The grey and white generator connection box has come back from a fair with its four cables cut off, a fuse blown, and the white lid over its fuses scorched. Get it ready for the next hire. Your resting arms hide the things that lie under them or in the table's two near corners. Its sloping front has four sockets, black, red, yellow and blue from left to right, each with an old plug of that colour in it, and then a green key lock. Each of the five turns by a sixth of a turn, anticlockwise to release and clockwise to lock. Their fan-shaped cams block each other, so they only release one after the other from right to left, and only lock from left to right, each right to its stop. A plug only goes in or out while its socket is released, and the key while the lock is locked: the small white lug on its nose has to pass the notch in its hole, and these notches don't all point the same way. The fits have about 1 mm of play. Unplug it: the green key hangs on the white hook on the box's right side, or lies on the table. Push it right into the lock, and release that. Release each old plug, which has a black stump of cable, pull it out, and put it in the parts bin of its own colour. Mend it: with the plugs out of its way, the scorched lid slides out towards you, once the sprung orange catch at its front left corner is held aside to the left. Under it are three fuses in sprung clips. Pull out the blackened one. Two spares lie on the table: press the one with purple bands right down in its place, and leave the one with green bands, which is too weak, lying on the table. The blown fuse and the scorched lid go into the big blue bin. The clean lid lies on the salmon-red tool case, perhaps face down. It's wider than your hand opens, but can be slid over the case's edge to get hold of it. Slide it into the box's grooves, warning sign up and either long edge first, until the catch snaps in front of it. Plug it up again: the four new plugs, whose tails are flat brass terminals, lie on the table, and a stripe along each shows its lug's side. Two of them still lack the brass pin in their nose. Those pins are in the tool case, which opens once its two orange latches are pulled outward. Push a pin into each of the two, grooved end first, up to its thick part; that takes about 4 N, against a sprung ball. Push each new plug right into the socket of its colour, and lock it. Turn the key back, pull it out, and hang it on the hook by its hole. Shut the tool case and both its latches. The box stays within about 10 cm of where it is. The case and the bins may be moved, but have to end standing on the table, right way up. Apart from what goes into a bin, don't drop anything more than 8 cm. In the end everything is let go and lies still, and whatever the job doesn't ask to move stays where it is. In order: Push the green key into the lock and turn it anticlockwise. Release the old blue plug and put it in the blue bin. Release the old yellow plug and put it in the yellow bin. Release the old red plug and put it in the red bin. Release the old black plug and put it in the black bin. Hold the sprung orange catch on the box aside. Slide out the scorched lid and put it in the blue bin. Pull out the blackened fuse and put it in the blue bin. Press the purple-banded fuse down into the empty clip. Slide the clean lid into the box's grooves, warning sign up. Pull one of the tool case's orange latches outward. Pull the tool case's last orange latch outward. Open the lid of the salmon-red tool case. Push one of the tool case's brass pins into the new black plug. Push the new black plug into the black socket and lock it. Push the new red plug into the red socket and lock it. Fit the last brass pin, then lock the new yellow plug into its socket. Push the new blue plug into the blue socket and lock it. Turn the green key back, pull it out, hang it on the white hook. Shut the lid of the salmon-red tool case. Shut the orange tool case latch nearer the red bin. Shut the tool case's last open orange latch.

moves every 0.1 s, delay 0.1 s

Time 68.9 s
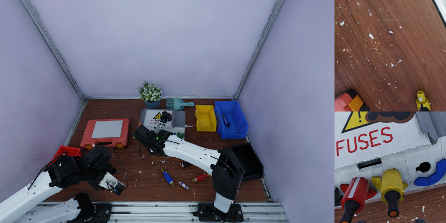C550 R490676361508571570594519471044 L442678310525594523448533421044

hold
hold
hold
R501510506
R502518512499499499500
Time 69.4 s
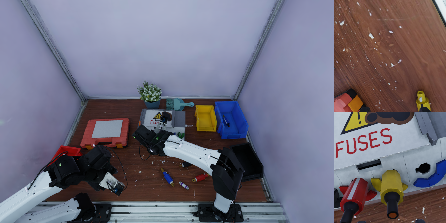C550 R490676361508570571594519471044 L442678310525594523448533421044

R501517512
R500515515
R497516515
R496517511498497498500
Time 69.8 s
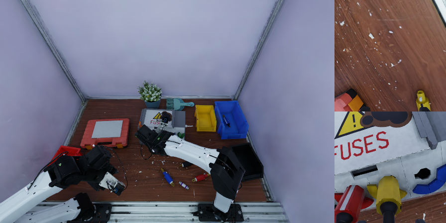C550 R492678364508569572593520470044 L442678310525594523448533421044

R496520510497497498500
R496521509497497498500
R497522510497497498500
R497520508496498497500
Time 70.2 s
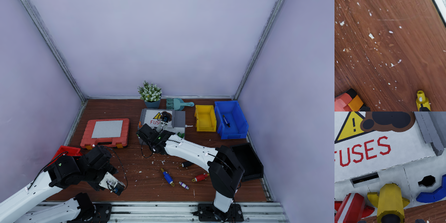C550 R492680366508568573593521470044 L442678310525594523448533421044

R496519508496497497500
R496518508496497498500
R496516509497497498500
R497517509497498498500
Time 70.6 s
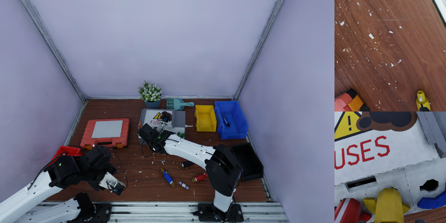C550 R492683368508568572593520470044 L442678310525594523448533421044

R497518507497498498500
R497517505496498498500
R497515503496497498500
R497514502496497498492
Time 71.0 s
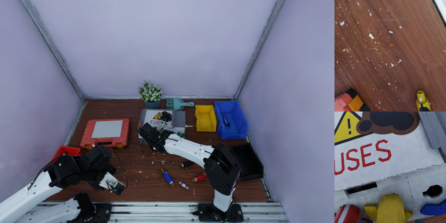C550 R492683370508568573593521470044 L442678310525594523448533421044

R497514502496497498492
R498514502496498497495
R499512501497498498500
R499507500
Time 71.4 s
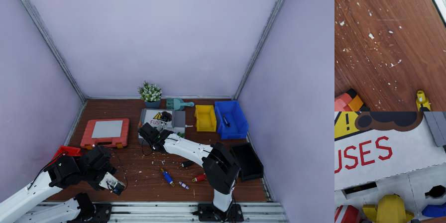C550 R492686370508570571594519471036 L442678310525594523448533421044

hold
R499499500500500500477
R500499500500500500477
R500499500500500500488
